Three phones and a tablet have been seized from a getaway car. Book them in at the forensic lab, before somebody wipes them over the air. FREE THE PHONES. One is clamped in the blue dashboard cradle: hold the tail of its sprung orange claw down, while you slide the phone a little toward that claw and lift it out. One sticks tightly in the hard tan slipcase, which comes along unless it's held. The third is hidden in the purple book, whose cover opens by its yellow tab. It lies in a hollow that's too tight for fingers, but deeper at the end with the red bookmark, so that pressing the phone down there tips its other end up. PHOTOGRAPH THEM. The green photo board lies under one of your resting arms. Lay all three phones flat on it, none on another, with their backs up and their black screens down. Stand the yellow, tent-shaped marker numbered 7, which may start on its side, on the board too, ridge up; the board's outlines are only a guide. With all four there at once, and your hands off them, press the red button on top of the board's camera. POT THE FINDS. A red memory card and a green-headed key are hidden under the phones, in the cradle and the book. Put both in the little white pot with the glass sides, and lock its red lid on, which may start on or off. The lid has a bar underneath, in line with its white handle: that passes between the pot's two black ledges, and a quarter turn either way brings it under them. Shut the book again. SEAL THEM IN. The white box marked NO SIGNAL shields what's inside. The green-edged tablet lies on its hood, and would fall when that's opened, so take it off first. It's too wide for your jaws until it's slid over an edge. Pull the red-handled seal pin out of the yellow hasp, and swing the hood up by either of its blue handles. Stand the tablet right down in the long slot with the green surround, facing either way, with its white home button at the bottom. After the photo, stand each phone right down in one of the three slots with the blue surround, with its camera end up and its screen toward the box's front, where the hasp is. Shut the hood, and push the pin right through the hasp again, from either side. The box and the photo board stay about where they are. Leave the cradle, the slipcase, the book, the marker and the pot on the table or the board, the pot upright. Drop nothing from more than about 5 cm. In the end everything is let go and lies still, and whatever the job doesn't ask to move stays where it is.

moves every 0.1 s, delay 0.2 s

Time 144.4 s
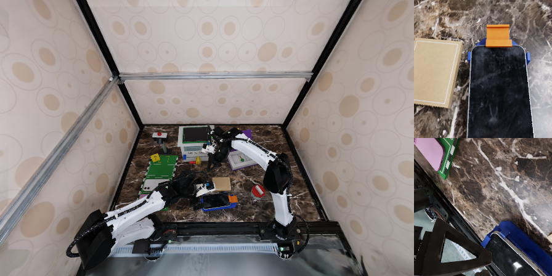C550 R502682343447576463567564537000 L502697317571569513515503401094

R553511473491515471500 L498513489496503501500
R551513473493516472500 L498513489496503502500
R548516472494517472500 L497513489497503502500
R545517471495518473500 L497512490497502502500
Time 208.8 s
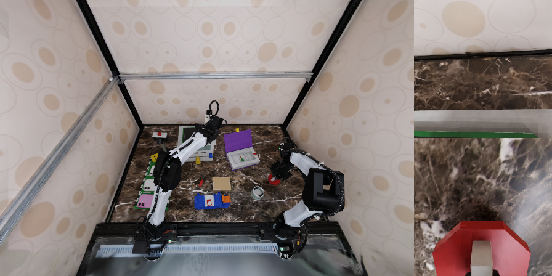C550 R601713348499600501550502413012 L496673414482555582598519509094

R496512492497499503500 L477504489497502502500
R496511492497499503500 L478504488497502503500
R496510492497499503500 L477504488497502503500
R496510492497499503500 L476504487497501503500
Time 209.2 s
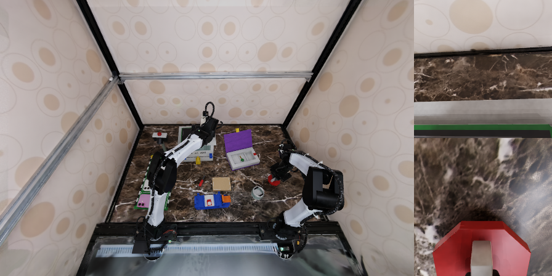C550 R601715348499600501550501413012 L491673411482555582598519509094

R496510491497499503500 L476504487497501503500
R496510491497499503500 L476504487497501503500
R497508493497499502500 L477505487497501503500
R498504497 L479505489497501503500
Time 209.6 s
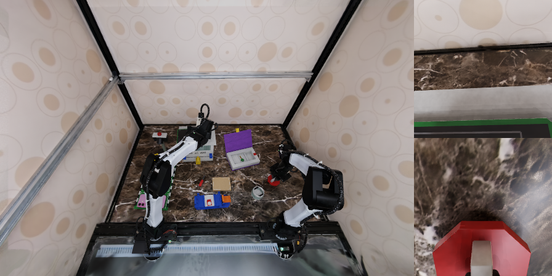C550 R601716347498600500550501414012 L485673408482555582598519508094

L482505490497501503500
L487504493497501503500
L488505493496501503500
L488505493496501504500
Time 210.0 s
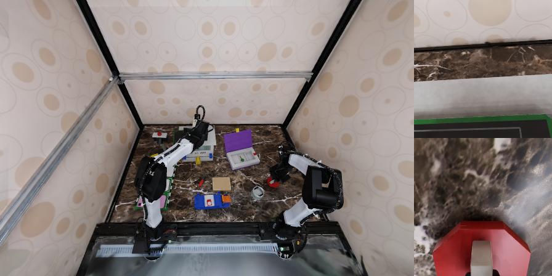C550 R600718346497600498551500414012 L481673405482555582598519509094

L486505492496501504500
L485505491496501504500
L486506492496501504500
L487506492496500504500
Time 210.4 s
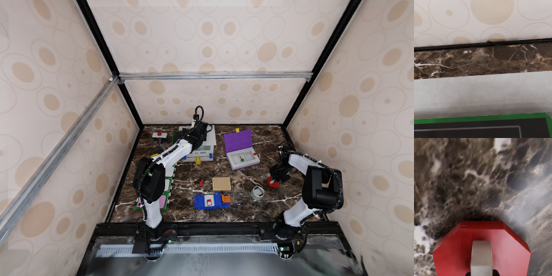C550 R600718346497600498551500414012 L479673404482555581598519508094

L490506493496500503500
L491506494496500503500
L491506494496500503500
L491506494496500503500
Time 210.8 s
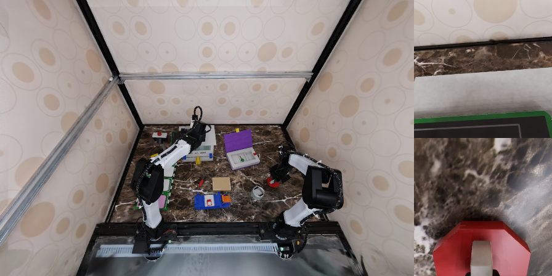C550 R600718346497600498551500414012 L478673404482555581598520508094

L491506494496500503500
L491506494496500503500
L492506495497500503500
L495506496497501503500
L497506497497501503500
L499506498498501502500
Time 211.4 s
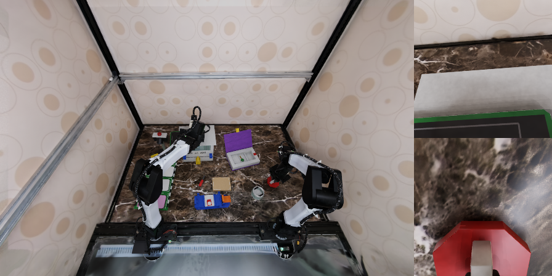C550 R600718346497600498551500414012 L476673403482556581598520508094

L499506499
L499506499
L499506499
L499506499
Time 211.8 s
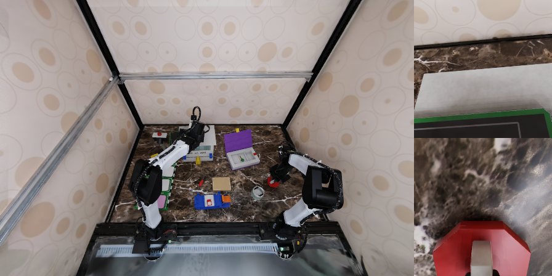C550 R600718346497600498551500414012 L476672402481556581597521508094

L499506499
L499506499
L499506499
L499506499
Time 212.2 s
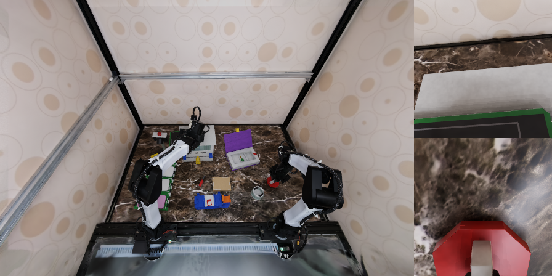C550 R600718346497600498551500414012 L476672402482556581597521508094

L500506499
L500505499
L500505499
L500505499
L500505499
L500504499
L500505499
L500505499
L500504500
L500504499
L500504499
L500504499
R500500499500500501525 L500504499498499501500
R500500499500500501525 L500505498497499501500
R500498496498500500516 L504503497497499502500
R501495494497500500500 L507501496496500502500
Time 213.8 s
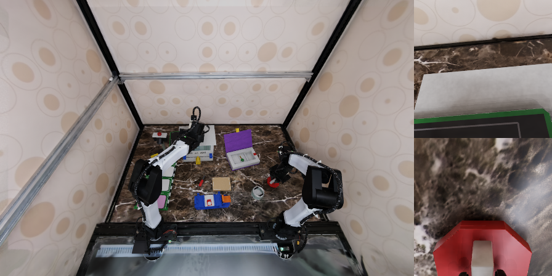C550 R600718346496600498551500414028 L476672402482556581597521508094

R500485492496499500500 L509496496496500502500
R500475492496499500500 L512492495496500502500
R498467503500495499500 L512484496498500500500
R495461515506491498500 L512476498500500498500
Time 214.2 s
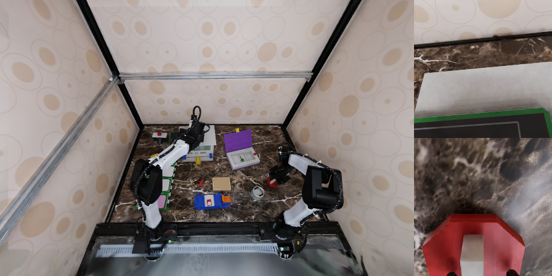C550 R599718344495600495551498414036 L476672402481558580597522507094

R489467525509485498500 L514467497505500493500
R484475530511480497500 L517458497510499487500
R484484527509480497500 L519454496513499482500
R487489523508482497500 L520449493515499479500
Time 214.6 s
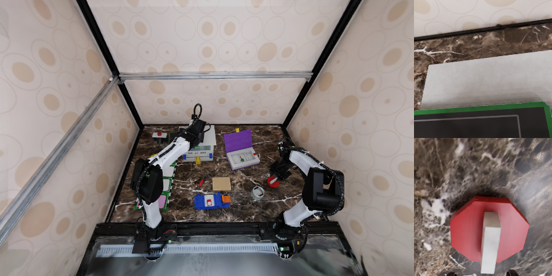C550 R597710348496600498558501419036 L475672400479562575596525507094

R490492521507485497500 L521445493518500477500
R491493521507486497500 L521440494521499475500
R486493527508482496500 L521435492525498469500
R482492532509478496500 L522430490527497464500
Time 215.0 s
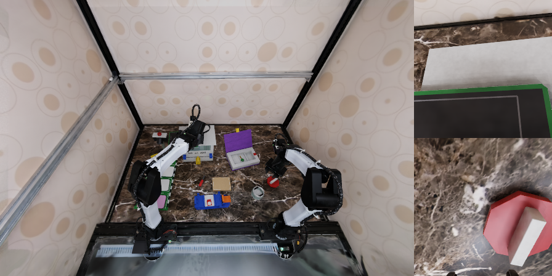C550 R592709352496600501572503430036 L475672396481565574598520508094

R479492535510475496494 L521429487529497460500
R486491527509482497494 L522431497527498465500
R486491527509482497488 L522433497527498465500
R484491529509480497488 L521437496527498463494
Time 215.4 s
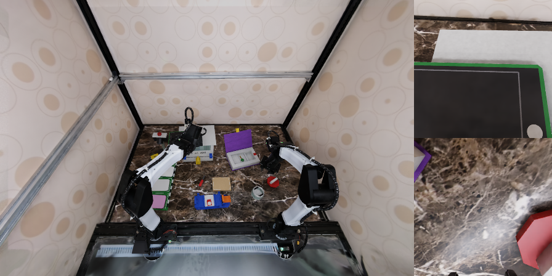C550 R586709358497600505584505447032 L474669388488563577599503513094

R478491534510476497489 L517441490527498460494
R476491536511474497495 L515439489528498458488
R476491536511473497500 L514436491529498456488
R475490536511473497500 L512439493529498456488
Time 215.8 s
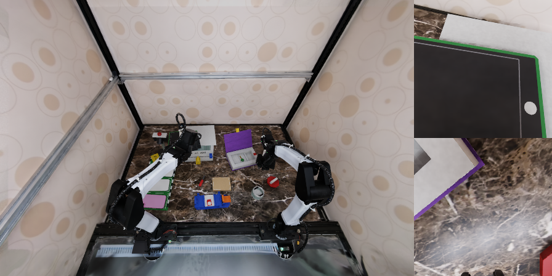C550 R580709363496600509593506465017 L474669382496559580597483517087

R474490536511473497500 L511441493528499456488
R474490536511473498500 L507443495528499456488
R473490535511473498500 L505442496528499456488
R473490535511473498500 L504443497528499456488
